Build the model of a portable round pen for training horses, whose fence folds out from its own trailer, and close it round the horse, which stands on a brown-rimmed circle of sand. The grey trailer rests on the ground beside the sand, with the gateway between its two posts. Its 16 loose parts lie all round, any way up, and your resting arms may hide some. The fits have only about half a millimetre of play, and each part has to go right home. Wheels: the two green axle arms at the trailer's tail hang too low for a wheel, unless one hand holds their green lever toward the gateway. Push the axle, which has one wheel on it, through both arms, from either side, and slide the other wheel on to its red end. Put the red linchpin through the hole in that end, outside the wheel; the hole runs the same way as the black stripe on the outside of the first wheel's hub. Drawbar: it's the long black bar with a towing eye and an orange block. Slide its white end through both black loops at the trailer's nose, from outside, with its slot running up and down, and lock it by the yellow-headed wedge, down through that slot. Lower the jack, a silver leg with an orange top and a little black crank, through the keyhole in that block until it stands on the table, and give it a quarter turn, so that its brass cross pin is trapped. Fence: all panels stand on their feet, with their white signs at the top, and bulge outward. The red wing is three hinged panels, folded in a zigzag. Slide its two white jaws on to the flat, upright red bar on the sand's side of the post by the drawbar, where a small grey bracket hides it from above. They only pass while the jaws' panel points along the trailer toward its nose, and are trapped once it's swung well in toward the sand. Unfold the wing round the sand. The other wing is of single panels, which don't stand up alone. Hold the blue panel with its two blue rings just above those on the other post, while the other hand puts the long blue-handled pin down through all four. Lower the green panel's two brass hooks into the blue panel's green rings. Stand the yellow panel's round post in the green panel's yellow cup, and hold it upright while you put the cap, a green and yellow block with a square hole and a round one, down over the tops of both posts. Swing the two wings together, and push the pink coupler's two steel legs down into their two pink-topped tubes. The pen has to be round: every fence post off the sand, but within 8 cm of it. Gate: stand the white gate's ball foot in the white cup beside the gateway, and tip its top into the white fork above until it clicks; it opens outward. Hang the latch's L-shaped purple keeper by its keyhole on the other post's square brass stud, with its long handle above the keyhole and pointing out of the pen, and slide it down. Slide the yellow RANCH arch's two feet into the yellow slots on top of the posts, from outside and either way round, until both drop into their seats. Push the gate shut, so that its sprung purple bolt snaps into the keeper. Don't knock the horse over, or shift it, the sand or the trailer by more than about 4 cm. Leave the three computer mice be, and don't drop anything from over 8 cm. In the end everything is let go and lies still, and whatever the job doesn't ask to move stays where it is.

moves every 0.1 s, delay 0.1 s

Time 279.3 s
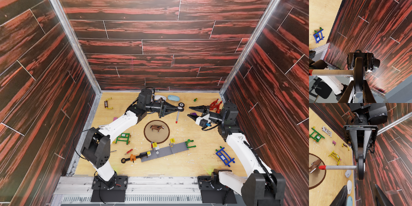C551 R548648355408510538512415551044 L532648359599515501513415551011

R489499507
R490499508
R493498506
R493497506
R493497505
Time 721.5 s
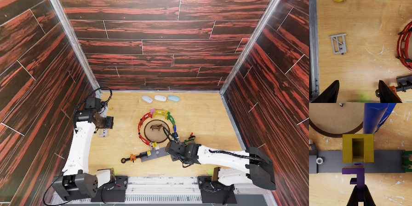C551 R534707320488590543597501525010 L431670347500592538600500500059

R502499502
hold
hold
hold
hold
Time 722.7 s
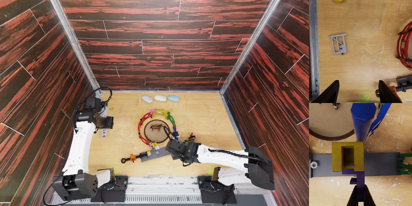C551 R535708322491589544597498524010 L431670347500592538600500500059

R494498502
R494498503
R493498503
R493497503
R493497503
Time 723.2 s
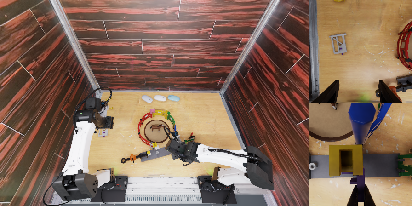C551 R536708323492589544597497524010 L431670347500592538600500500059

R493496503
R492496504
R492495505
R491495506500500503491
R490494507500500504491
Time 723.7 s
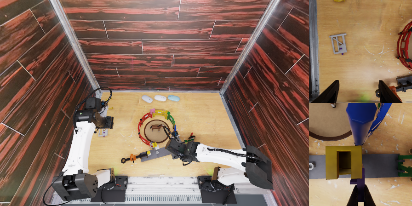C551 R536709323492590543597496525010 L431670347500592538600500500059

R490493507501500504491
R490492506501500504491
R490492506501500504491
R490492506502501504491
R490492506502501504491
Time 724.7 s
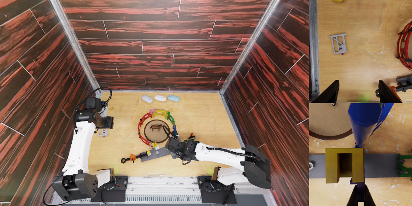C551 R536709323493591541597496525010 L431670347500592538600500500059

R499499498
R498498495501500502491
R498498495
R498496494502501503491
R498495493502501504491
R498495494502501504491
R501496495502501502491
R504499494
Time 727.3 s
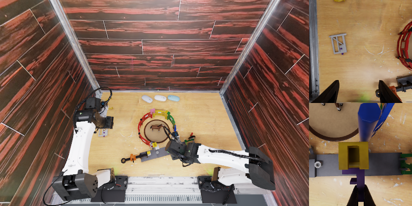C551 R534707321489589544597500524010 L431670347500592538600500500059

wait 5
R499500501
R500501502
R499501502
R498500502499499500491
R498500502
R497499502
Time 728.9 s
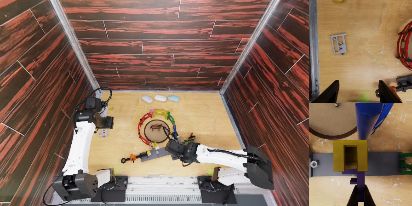C551 R535708321491590543597498525010 L431670347500592538600500500059

R497497502
R497497502
R496497501
R497497501
R498498501
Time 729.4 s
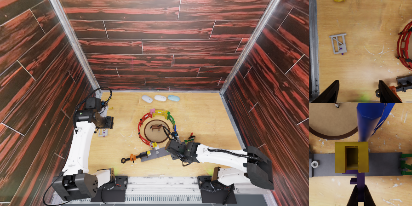C551 R535708322490590543597499525010 L431670347500592538600500500059

hold
hold
R499499500
R499499499
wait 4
R500500500
R500499500
hold
R501499501
R502500501
R502500502
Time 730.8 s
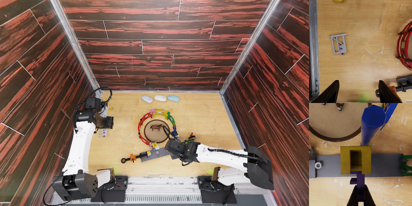C551 R534707322489589543597500525010 L431670347500592538600500500059

R501500501
R500500501
R501501501
R501501502
R501501502
R501501502
R500501502
R500501503
R500501503
R499500503
R498500502
R498500503
R498500503
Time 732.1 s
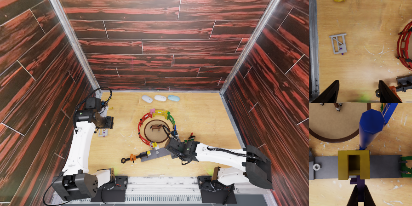C551 R534707323490590543597499525010 L431670347500592538600500500059

R498500504
R498500504
R499500503
R499500503
R499500502
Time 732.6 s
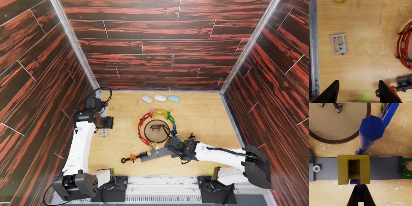C551 R534707324490590543597499524010 L431670347500592538600500500059

R498500502
R498500501
hold
hold
hold
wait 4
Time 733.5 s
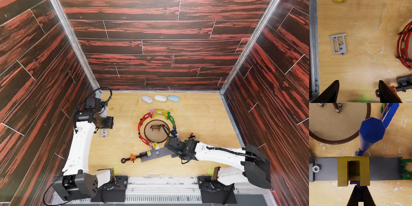C551 R534708324490590543597499525010 L431670347500592538600500500059

hold
R499500500
R498501499
hold
R499502499
R499502500
R499503500
R499504499
R500504499
R500505499
R500506499
R500507499
R500509499
R501510499
R500500500500500500491
R500500500
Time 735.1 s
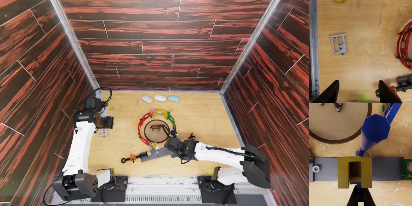C551 R533708324490590543597499525010 L431670347500592538600500500059

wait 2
R500500499
R500500498501500501491
R500500498
R500501498
R501502498
R501503498
R502504499
R502505499
R502506499
R502506498
R501506498
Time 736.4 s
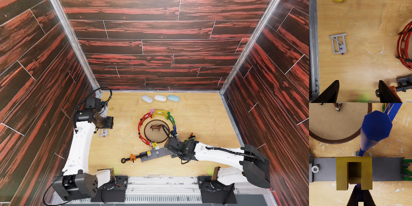C551 R533709324490590543597499525010 L431670347500592538600500500059

R502506498
R502507499
R502507499
R502507498
R501507498
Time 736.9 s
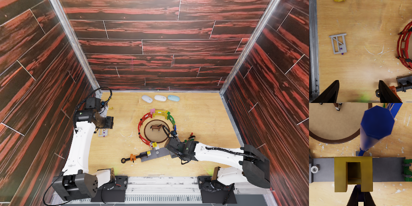C551 R533710324489590543597499525010 L431670347500592538600500500059

R502506498
R502506498
R502506499
R502506498
R502505499
R502503499
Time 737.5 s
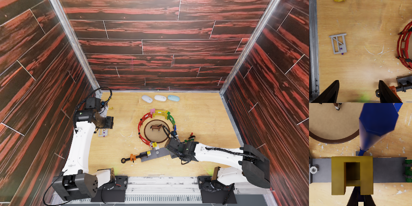C551 R533711324489589543597500525010 L431670347500592538600500500059

R501502499
R502501499
R502501499
R502500499
R502500499
hold
hold
hold
R502501499
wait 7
R501500499
R500499499
R500499499500500500518
R500499500500500500518
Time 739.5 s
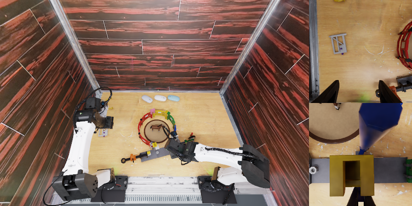C551 R533711324489589544597500525011 L431670347500592538600500500059

R500499500500500500515
hold
hold
hold
R499499501
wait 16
R500492497 L492509511501499501528
R500484493 L484519523501498502528
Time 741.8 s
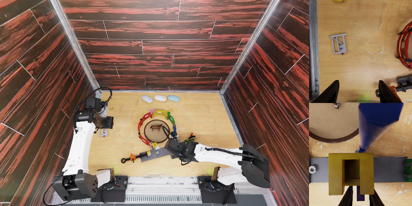C551 R534711324489589544597499525027 L431670347500592538600500500066

R502478490 L472539531498497502514
R503474489 L465554534495496502500
R505482492 L460564529493496501500
R506491495 L459566524494496501500
R506497498 L460567515494496501500
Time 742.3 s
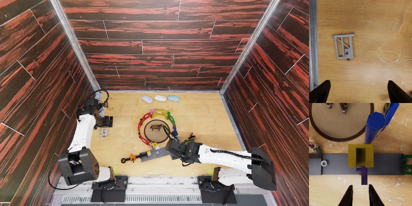C551 R533704321486589544597502526027 L419689356497596529600501508087

R505498499 L462567507493496500500
R503497500 L471559498492496499500
R502497500 L478551491492496498500
R501497500 L488530493495498499500
R500498500 L495515496
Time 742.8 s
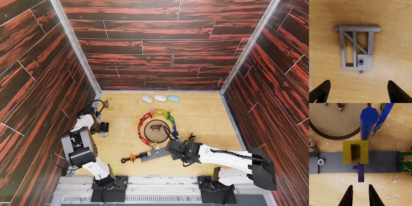C551 R534704320489589543597500525027 L407713355498599515599500517087

L499505500
L500504499
L501504497
L501504497
L501504497
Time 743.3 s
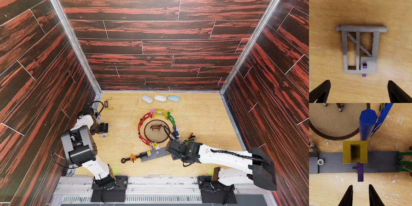C551 R534704320489589544597499525027 L406715355497599515599500517087

L501504497
L501504497
L501503498
hold
hold
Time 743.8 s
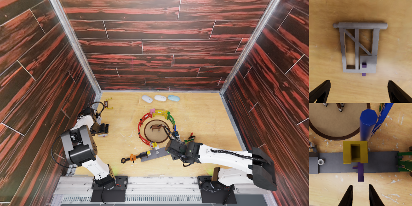C551 R534704320489589544597499525027 L406716354498599514599500516087

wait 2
L500502502
L501505503501501500500
L501507504
L501508503
L500508504
L500508503
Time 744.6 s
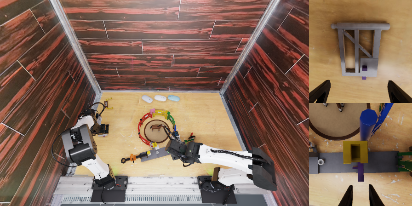C551 R534704320489589544597499525027 L406718355498599514599500516087

L500507503
L501507503
L501507503
L501507503
L501508503
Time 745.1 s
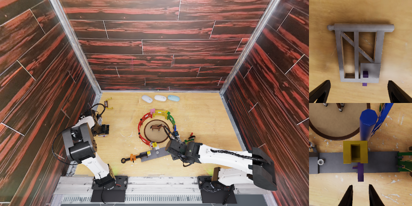C551 R534704320489589544597499525027 L406721355498599514599500516087

L501508503
L501508503
L501508501
L501505501
L501503501
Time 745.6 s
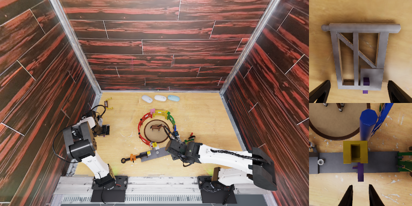C551 R534704320489589544597499525027 L406725356498599514599500516087

L501501502
L501501502
hold
hold
L501500500499500500479
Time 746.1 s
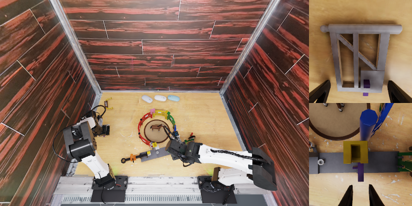C551 R534704321489589544597500525027 L406725356497599515599500516087

L501500500499500500479
L501500500499500500474
L501499500499500500485
L501499500500500500487
L501499501500500500488
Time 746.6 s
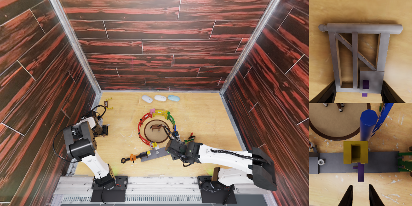C551 R534704321489589544597500525027 L406726356497599514599500516065

L501499501500500500488
hold
hold
hold
hold
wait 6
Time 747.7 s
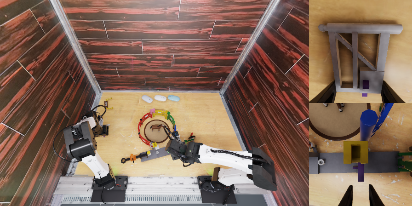C551 R534704321489589544597500525027 L406725356498599514599500516065

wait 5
R499491499497500500496 L504491500500498498490
R498482497494500500500 L510483499500497495490
R481471500489500505500 L526472506505494490490
R468467501485499509500 L543463512510492486490
R453470509481499513500 L562455516515492480490
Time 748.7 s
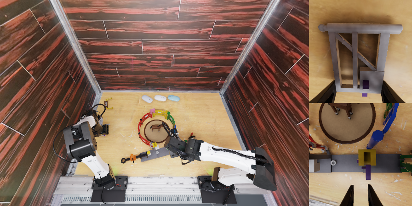C551 R529695322483590541597507525024 L409722356501599514598496520065

R445475513478498515500 L573452517516491476490
R442479518477497517500 L579455509513491472490
R441479520477496518500 L582459499510492469490
R443478524478495520500 L582462488505494467490
R443476527479494521500 L581461482503495467490
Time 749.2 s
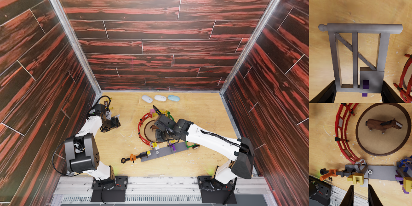C551 R505681334462589524592534519024 L436705362524592532592468524065

R449478532481493522500 L579459476500497466490
R453478536483493522500 L578458470498499466490
R466485534487494518500 L572459464495502467490
R475489533491496514500 L567461459493504468490
R487497517494496508500 L553468461494505474490
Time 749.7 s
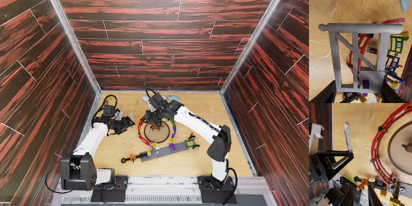C551 R486671353438578511579560513024 L464689353555577533574437524065

R493501505495496504500 L541476465496506480490
R497505496496496502500 L524485477498504487490
R498505496496496501500 L513492486499503492490
R498506497497497501500 L507496493500502495490
R498506497497497501500 L505498494500502496490
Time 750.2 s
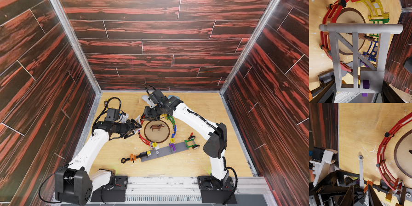C551 R484669356434575508575565512024 L476682345568567528563426524065

R499506499498498500500 L505498494501502496490
R499506500 L505498494501503496490
R500505501 L504498496502502497490
R501502501 L503496499502502498490
L502497501502501499490
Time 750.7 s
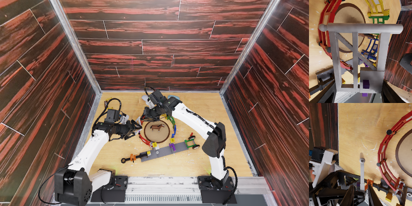C551 R483671355434575505575565513024 L477682343571566526561425525065

L501498502
L501499502
hold
hold
hold
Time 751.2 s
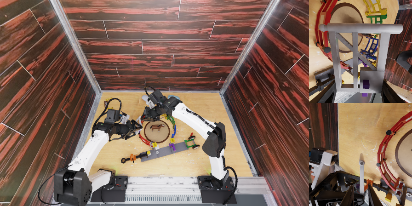C551 R483671355434575505575565512024 L477682343571565526561424523065

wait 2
R495505499
R491510499499499499500
R489513499
R488514502
R487511501
R488504500
R488501501
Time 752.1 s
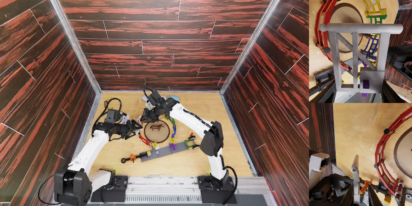C551 R482676356436577503576564511024 L477682343571565527561424523065

R488503502
R489504502
R488507502
R488508501
R490507501
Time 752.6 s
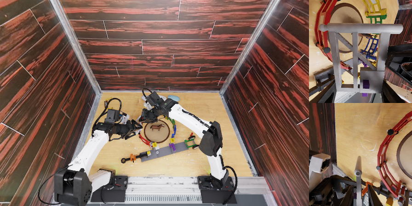C551 R480676356435576503575564512024 L477682343571565527561424523065

R492506501
R494505502
R495505502
R495505501
R495505501
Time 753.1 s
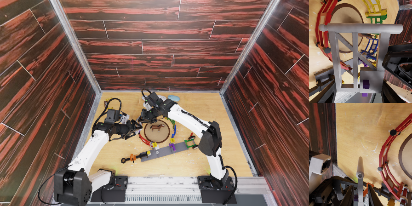C551 R479677356434575503575565513024 L477682343571565527561424523065

R496505501
R497505501
R499503501
hold
hold
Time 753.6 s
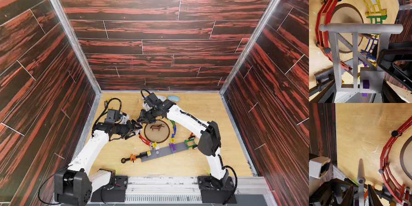C551 R477678356434575504575565512024 L477682343571565527561424523065

hold
R501501499500500500485
R500500499500500500485
R500499499500500500484
R500497500500500500492
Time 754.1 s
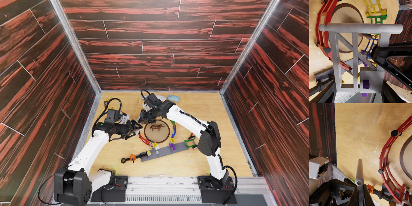C551 R477679356434575504575565512008 L477682343571565527561424523065

R501498500500500500494
R501497500500500500494
R501498500500500500494
R501498500
R501498500
R501498500
R501498500
R501498500
R501498500
R501498500
R500498500
R500498500
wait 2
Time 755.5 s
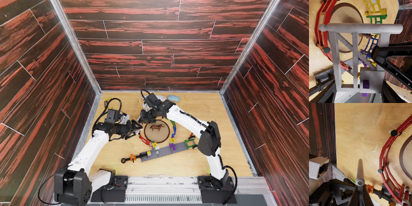C551 R478679356435576504575565512007 L477682343571565526561424523065

hold
L499500500500500500520
L499500500500500500520
L499500500500500500515
hold
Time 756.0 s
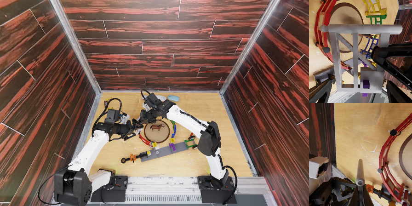C551 R478679355435576504576564512007 L477682343572565526560424523083

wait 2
L495497499
L491494498501500501500
L486488496
L485482494
L486480494
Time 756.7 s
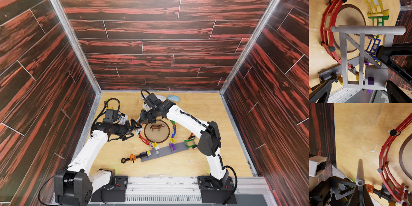C551 R478679355435576504576564512007 L474681343570566527562425524083

L489482492
L495488492499502498500
L499492493499503498500
L502493495499502497500
L502493498500502497500
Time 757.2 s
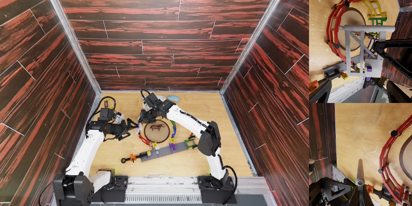C551 R477678356435576504575565512007 L470678341569567527562425524083

L501492500
L501492500
L501494500
L501498500
hold
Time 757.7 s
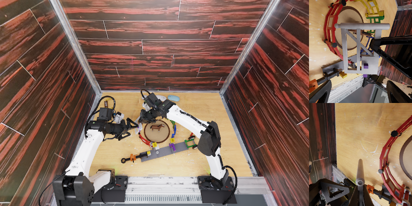C551 R477678356435576504575565512007 L471676341571565527561424522083

hold
hold
hold
R506496490511488499494
R511491481523477498494
R523488464536463496494
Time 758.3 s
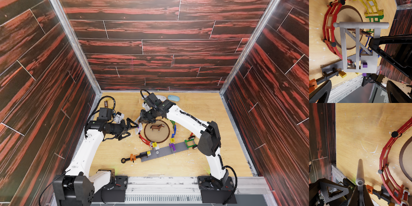C551 R478679355435576504575563518007 L471676341572565527561424522083

R531478450544454495494
R539474442549449497494
R543477441550447497494
R548494441543450496494
R548506442537453494494
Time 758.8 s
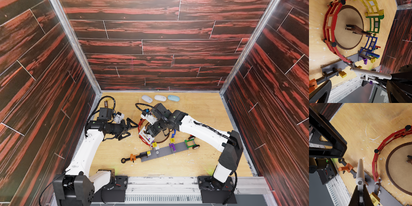C551 R491675334438578504550536579007 L471676341572565526561424522083

R539518442516463491494
R531523441499473488494
R514522445480486483494
R506523443467495478494
R497525458472499479494
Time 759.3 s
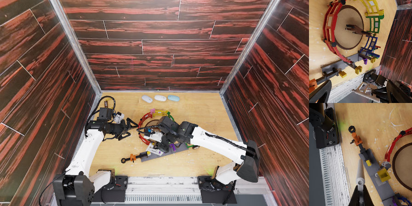C551 R501679313447584490519523595007 L471676341572565526561424522083

R495525472482501481494
R508529497506497488494
R516531517526492494494
R531534531540489496494
R540533537547488497494
